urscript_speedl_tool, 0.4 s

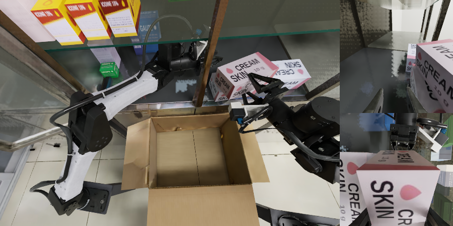R 221 362 260, -40 11 91, -4 -99 10, 65. L 146 367 396, 97 9 24, 24 -1 -97, 30. Camera 600, -6 90 42, 100 7 0

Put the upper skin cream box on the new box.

speedl(in_tool([-0.002, 0.006, 0.000, 0.01, 0.00, 0.00]), a=5) # right
rq_move(93) # right
speedl(in_tool([-0.001, 0.001, 0.000, 0.01, 0.00, 0.00]), a=5) # left
rq_move(172) # left
